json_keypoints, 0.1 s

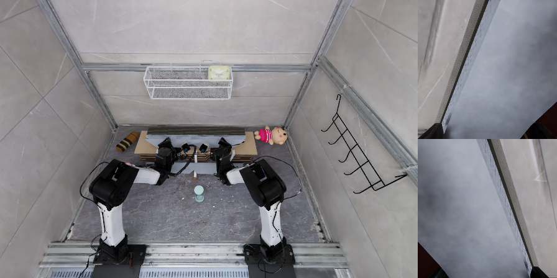R 495 -121 117, 97 0 -22, 21 -38 90, 71. L 498 147 117, 97 0 -22, -21 -38 -90, 72. Camera -125 -53 888, 65 -1 -76, 0 -100 0
{"right": {"points": [377.9, -121.4, 143.6, 485.5, -103.6, 76.1, 504.3, -138.1, 157.8]}, "left": {"points": [381.3, 146.5, 143.4, 488.9, 128.9, 75.3, 507.8, 164.2, 157.8]}}

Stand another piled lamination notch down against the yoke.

{"right": {"points": [380.9, -122.0, 146.1, 490.8, -105.1, 82.8, 506.3, -142.1, 162.3]}, "left": {"points": [384.1, 145.0, 145.4, 493.5, 126.3, 81.7, 509.9, 162.4, 161.0]}}
